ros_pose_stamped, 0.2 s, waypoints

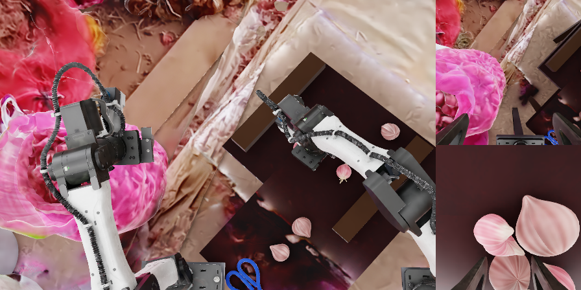R 313 -18 18, -1 -1 -100, 77 -64 -1, 49. L 272 361 323, 42 1 -91, 1 -100 0, 94. Camera 5 -15 1280, 25 19 -95, 3 -98 -19
right_pose: {position: {x: 0.3128, y: -0.0179, z: 0.0178}, orientation: {x: 0.906, y: 0.424, z: -0.007, w: 0.000}}
right_gripper: {position: 0.0487}
left_pose: {position: {x: 0.2724, y: 0.3605, z: 0.3234}, orientation: {x: -0.977, y: -0.006, z: -0.214, w: 0.001}}
left_gripper: {position: 0.0940}

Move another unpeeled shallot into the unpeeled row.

right_pose: {position: {x: 0.3118, y: -0.0190, z: 0.0187}, orientation: {x: 0.906, y: 0.424, z: -0.007, w: 0.000}}
right_gripper: {position: 0.0420}
left_pose: {position: {x: 0.2722, y: 0.3604, z: 0.3235}, orientation: {x: -0.977, y: -0.005, z: -0.214, w: 0.001}}
